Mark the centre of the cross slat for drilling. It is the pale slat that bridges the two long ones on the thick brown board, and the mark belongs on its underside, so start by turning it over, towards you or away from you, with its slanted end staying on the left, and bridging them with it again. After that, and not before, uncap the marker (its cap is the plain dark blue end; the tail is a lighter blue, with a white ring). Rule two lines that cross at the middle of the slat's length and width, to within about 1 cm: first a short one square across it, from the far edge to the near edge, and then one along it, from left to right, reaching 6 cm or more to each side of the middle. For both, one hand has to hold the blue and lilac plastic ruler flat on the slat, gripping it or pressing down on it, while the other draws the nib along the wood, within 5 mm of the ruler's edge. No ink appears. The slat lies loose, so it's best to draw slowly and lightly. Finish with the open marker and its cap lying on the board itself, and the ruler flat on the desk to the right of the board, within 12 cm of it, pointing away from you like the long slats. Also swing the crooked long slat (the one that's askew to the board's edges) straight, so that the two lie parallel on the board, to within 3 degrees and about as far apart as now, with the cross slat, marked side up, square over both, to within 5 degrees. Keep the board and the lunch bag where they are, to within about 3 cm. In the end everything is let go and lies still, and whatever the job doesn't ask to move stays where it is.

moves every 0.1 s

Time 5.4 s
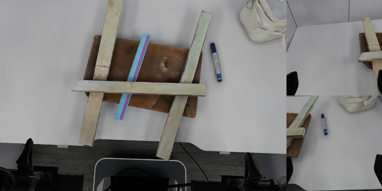C577 R577653248501552585600502497100 L425646258503546589600504494100

L503498509495505506494
L507495518491511513494
L510494530486517519491
L513492538485522521494
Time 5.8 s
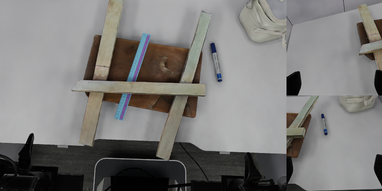C577 R577653248501552585600502497100 L426647263505558581597518481091

L514496544485524521495
L515499548486526520500
L523505548487528516494
L531509547487531511495
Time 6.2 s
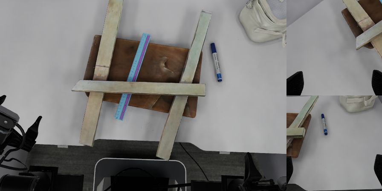C577 R577653248501552585600502497100 L432648277513574566581531450085

L544514543488533504492
L553516540488535499495
L562520537489535496492
L566523535490535494494
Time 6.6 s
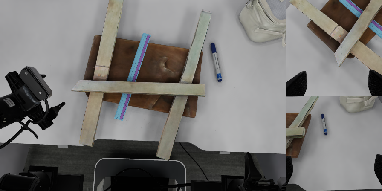C577 R577653248501552585600502497100 L449655289533583545554522419075

L568529532491534492491
L569533530491533491494
L569538525493531490500
L569541522494529490500
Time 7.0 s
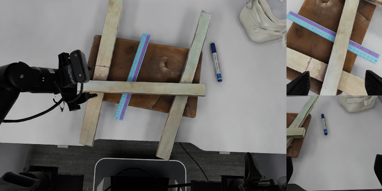C577 R577653248501552585600502497100 L471668297552584518522507403068

L567545517495526489500
L565548514495524489500
L544532509497515492500
L524515505499508495500
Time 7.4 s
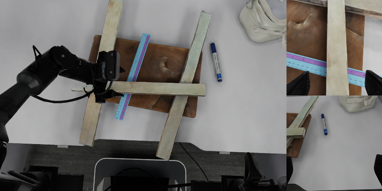C577 R577653248501552585600502497100 L487682300561579500499500400068

L509502503500502498500
L505498501
L505499500
L504499500
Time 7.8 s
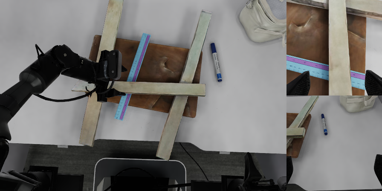C577 R577653248501552585600502497100 L489682301562579500498501400068

L503500500
L502500500
hold
hold
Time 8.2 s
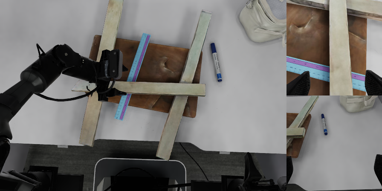C577 R577653248501552585600502497100 L489682301562578499498501400068

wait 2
L504510498499500499493
L508521497499500499493
L511532497499500499493
L512539497
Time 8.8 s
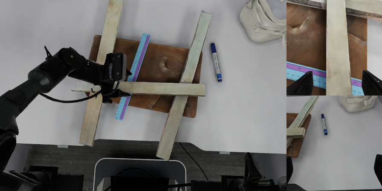C577 R577653248501552585600502497100 L493688300564577498497499400060

L508530498
L504520499
L500510500
L499506500
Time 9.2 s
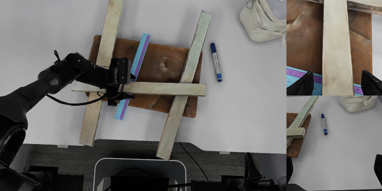C577 R577653248501552585600502497100 L495694300564577498498499400059

L498504499500500501460
L497504499500500501460
L497504499500500501460
L497503499500500501464
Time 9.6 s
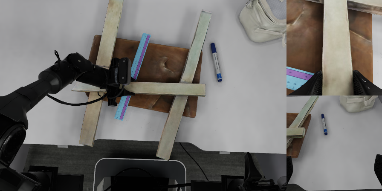C577 R577653248501552585600502497100 L495694300564577498498499400037

L497503499500500501464
L497503499500500501464
L498490499
L498476499
L499466501496494499490
L502458503492489496490
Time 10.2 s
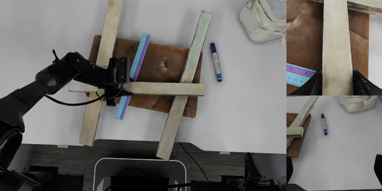C577 R577653248501552585600502497100 L494691299562578497500496400037

L506457506486481492490
L507459507481476490490
L507462508478473488490
L508461509477471487490
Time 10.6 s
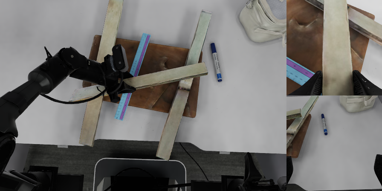C577 R577653248501552585600502497100 L495683300568573498525475406037

R499498501500499499500 L508459510477471486490
R499495502500498498500 L508458510476472486490
R494475514500490489493 L507457510476473485490
R489456526500482482493 L506457509475474485490
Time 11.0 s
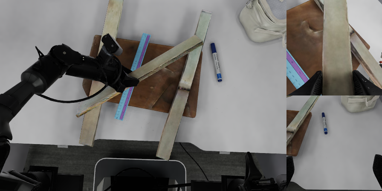C577 R577652249501554584600499500097 L497676302574567501546451426037

R485441541502476476490 L506455508475475484490
R484437550504474475493 L505455508475476484490
R484442558504473474495 L505454508475477483490
R484446563505474475500 L504453508474478482490
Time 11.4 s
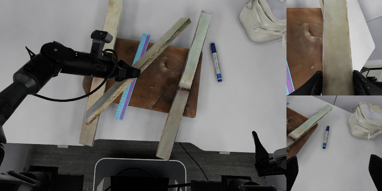C577 R572632265491556582590469530086 L498666305582557506555424464037

R478457564504473478500 L504452507474479482490
R474466562503472482500 L503451506474480482490
R461479554499469489492 L502451506473482481490
R450487546496466494492 L502450505473482480490
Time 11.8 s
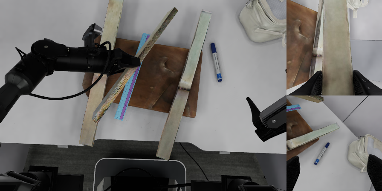C577 R563623285476560576568454557080 L498657307588546510546411504037

R442492539495464499491 L501450504473483480490
R437496534495462501495 L500449504473484480490
R435498531497461503493 L500449503472486479490
R433498529499461504495 L499448502472487479490
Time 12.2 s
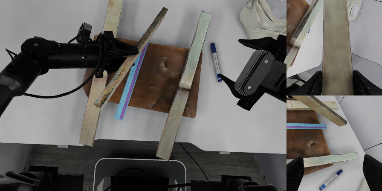C577 R545623298448565556539460583070 L498647309593535515526413542037

R433500528500462506493 L498447501472488478490
R433499525503462508495 L497446500472489478490
R434501523505463511500 L496445499472490477490
R435502522506463513500 L496445498472492477490
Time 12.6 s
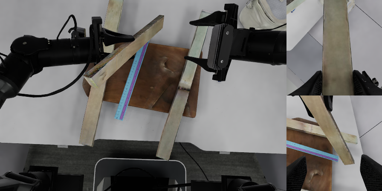C577 R524626309425558531507460591065 L497636311595522520501431573037

R440502518507467514500 L495446497474493477490
R445502515508470515500 L495448497476495478490
R464500507506480511500 L497459496486498484490
R481497501504489507500 L498469495494500490490
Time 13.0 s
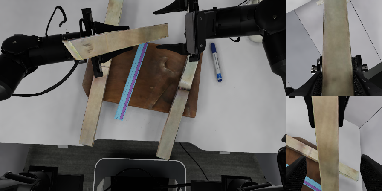C577 R509629315412546512487453587065 L495628312597512523485454588037

R493495498501495503500 L499476495501501495490
R497493497501497502500 L500479495503501496490
R497495497 L500479494504502496490
R497496497 L500479494504502497490
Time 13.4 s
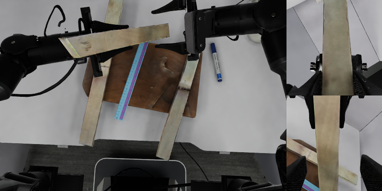C577 R508628315411545511486452587065 L495626311597510523484455588037

R498497498 L500482495503501497490
R498498499 L500488497
L500496499
hold
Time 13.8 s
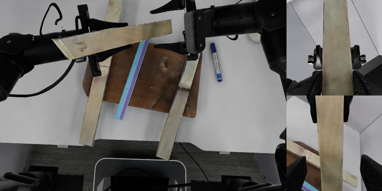C577 R508627315411544509485452586065 L495622310597507523483453587037

hold
hold
R490505499499500500493
R480510499499499499493
R472514499499499499495
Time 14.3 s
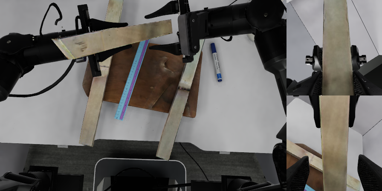C577 R504629313411544506482453586058 L495622310597507523483453587037

R469516502499500499500
R479511504
R490506505
R498502505
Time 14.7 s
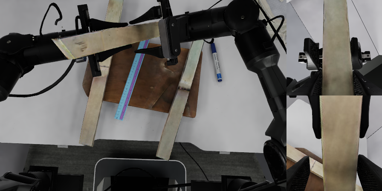C577 R497632313411545504481454587057 L495622310597507523483453587037

R501501505
R501501505500502499460
R501501504500502499460
R501501502500501499460
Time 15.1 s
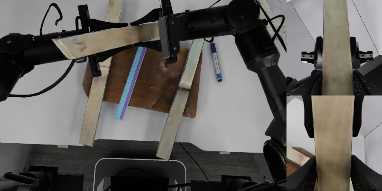C577 R497631314411544506483453587038 L495622310597507522483454587037

R501502500500500499463
R501502500500500499463
R501502500500500499463
R501502500 L500500501500500500536
R501502500 L500500501500500500536
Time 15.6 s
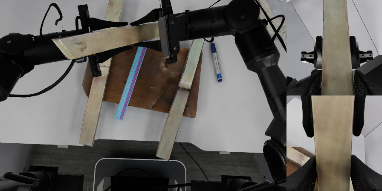C577 R497632314411546506482453587038 L495621310597507522483454587051

R501502500 L500500501500500500531
R500498499 L500502500500500501511
R499496499 L500502500
R499496499 L500502500
R499496499
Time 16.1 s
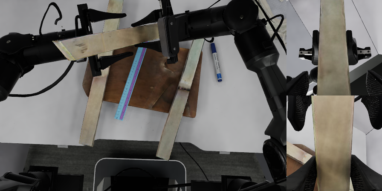C577 R497633315412547506482454587038 L495621310597507523483454587072

R504494498 L484505498500497502500
R509492498 L468507496500494503500
R510492498 L452511500504490507500
R510491498 L445514503509488511500
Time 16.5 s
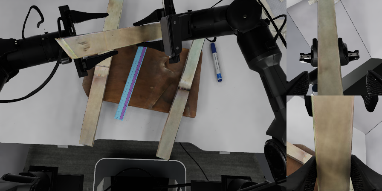C577 R499633315412546507482454587038 L484623312594510532477451584072

R504505495495501495490 L440516509516487518500
R499520492489502488490 L438517512519486522500
R498537488483504480490 L436518512520486526500
R497550486479506474490 L434519511520486528500
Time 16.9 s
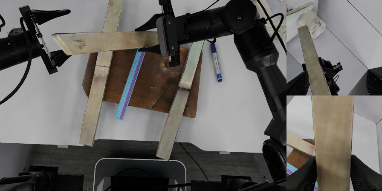C577 R499639312418557503481468593038 L463627317584522550478429567072

R500559486479508470490 L431520508518486530500
R503562487481510468490 L430519505517485531500
R508563489485512467490 L447519498517492533500
R511562490487514467490 L465519492517499535500
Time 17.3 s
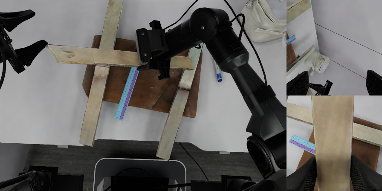C577 R499659307442581494486496599038 L442631319567534566498412548072

R515562493492516466490 L482520487516507538500
R518565494494517465490 L489519485515511539500
R520566497499517465490 L491519485515513539500
R522566500503518465490 L491518485515513539500
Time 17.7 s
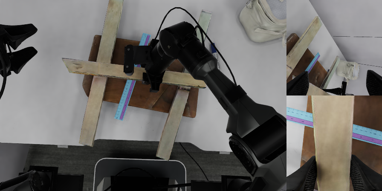C577 R504679303475597493504508600038 L438636314559548566539412529072

R517548503506513474490 L490517485515514539500
R511531506507509484490 L490516485514515539500
R506513507505503493490 L489514486513516539500
R502504507504501497490 L489514486513516539500
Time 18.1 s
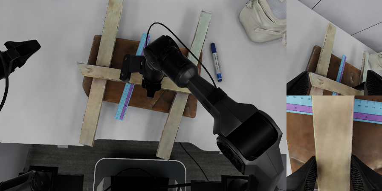C577 R508689303492600497515504599038 L435640309548558566575434505072

R501501505503500498490 L487512487513517539500
R501500504503499499490 L486512487512518539500
R501500504503499499490 L485510488511518538500
R500500504503499499490 L485509488511518538500
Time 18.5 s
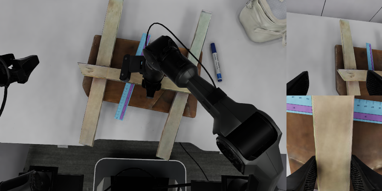C577 R508690303493600498515503599038 L431643305535566566593470480072

R500500503 L487507490509515532500
R500500502 L489506492507512527500
L493505496504507516500
L496504498502504509500
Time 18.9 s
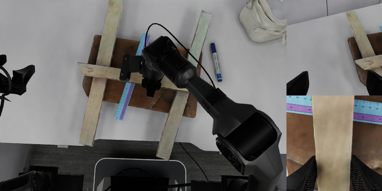C577 R508690304494600500515501599038 L428644302527569568594497466072

L498503500501501503500
L499502500
L499502500
L499502500
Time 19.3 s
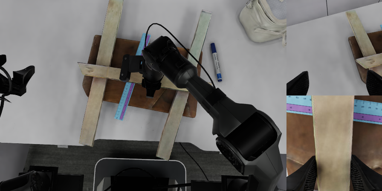C577 R508690304494600500515501599038 L427644302526569568594498465072

L499502500
hold
hold
hold
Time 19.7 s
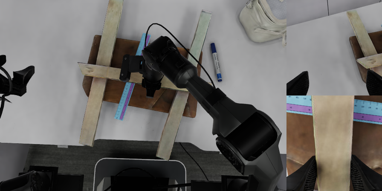C577 R508690304494600500515501599038 L427645302526569568594499466072

hold
R500505500
R500509500499500499490
R499514500
R499518500
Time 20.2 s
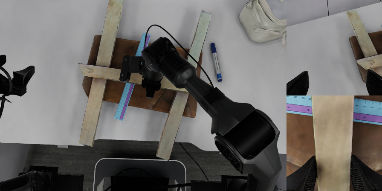C577 R508692304494600500515501599038 L427645302526569568594499466072

R499515500
R499511500
R500506500
R500503500
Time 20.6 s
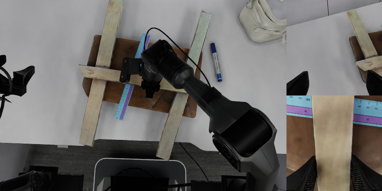C577 R508695304494600500515501599038 L427645302526569568594499466072

R500503500499500499521
R500503500499500499521
R500503500499500499519
hold
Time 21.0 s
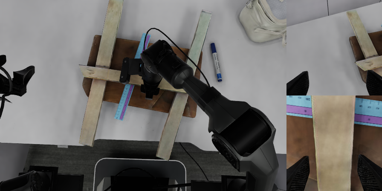C577 R508696304495600499515502599058 L427645302526569568594499466072

hold
hold
hold
R501485500
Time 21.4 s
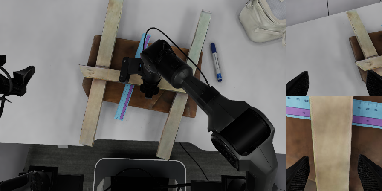C577 R507696304494600499515501599058 L427645302526569568594499466072

R501471499
R512470512499510502494
R524473525498519504494
R537482537498529506490 L503500500499501501494
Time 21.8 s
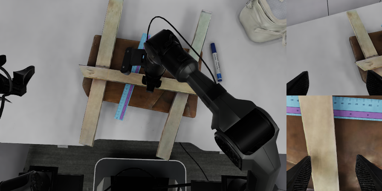C577 R511688309493600500525502597051 L427645302526569568594499465071

R545488544497535507492 L507501499499502501494
R549492543496537507489 L531502494498510501474
R550494542496537508493 L553502489498516500477
R554498538495537508490 L565503481497521500484
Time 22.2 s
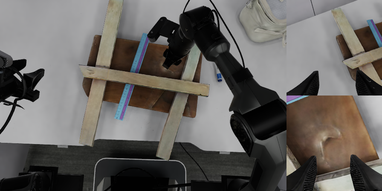C577 R527686323487599502561506579038 L439645299534570562588500452044

R556499537496537508493 L565504476497521501495
R559500534496538509494 L541502483498513501500
R561500533496538509500 L519501492499505500500
R563500530496537509500 L504500499
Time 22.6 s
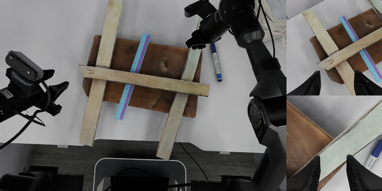C577 R544686333481598505585513551031 L452646293542572555579501438041

R565501528497537509500
R551514520497528508500
R536527513498520506500
R517541508499511504500
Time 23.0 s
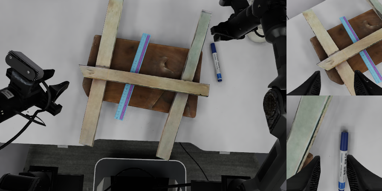C577 R564691341477597510596521517031 L453646293542572555579500439041

R504549504500505503500
R500536502500502502500
R500519501
R500505501
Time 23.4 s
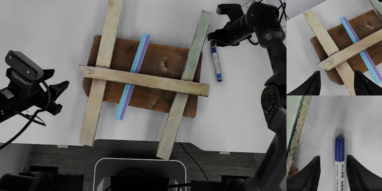C577 R564702341477597509597522514031 L453646294542572555580500440041

hold
hold
hold
hold
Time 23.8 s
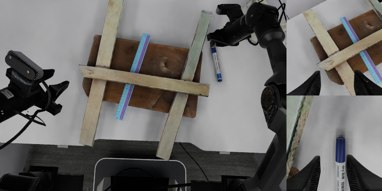C577 R564702341476597509596522515031 L453646294542572555580500440041

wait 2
R501498501
R501498501
R501498501
hold
R500506501
R500514501501501500500
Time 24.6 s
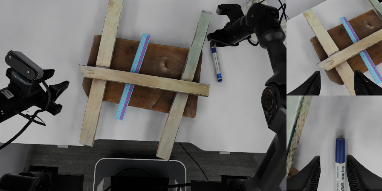C577 R564703341476596510596523515031 L453646294542572555580500440041

R500523500
R500530500501501501500
R500531500
R500529499
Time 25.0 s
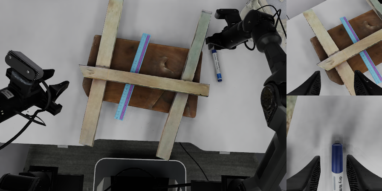C577 R564709341475596513596523514031 L453646294542572555580500440041

R499520499
R499512498
R499508498
R499507498
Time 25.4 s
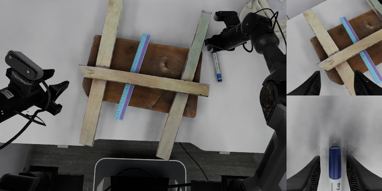C577 R564712342475596513596523514031 L453646294542572555580500440041

R499507498499500500470
R499507498499500500470
R499506498499500500484
R500505498499500500485
R500505498499500500485
R500491498
R500477498
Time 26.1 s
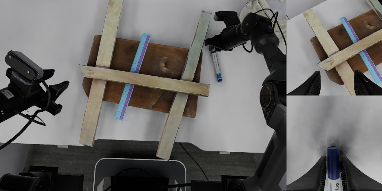C577 R564712342475596513596523514016 L453646294542572555580500440041

R500461498
R500445499
R501433502
R501431502
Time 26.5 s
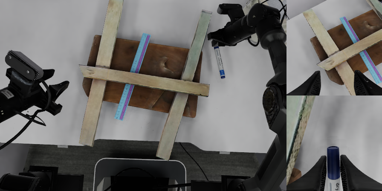C577 R564699342474596512596525513016 L453646294542572555580500440041

R482440495499508502490
R462449489496517506490
R442457481493525509490
R430460476491529512490
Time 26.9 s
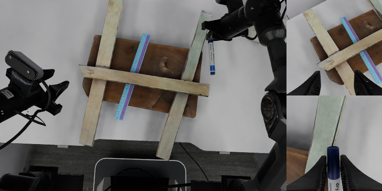C577 R552686339471595513595530494016 L453646294542572555580500440041

R427463468489531513490
R429465464488533514490
R432466461487533513490
R435465460486533514490
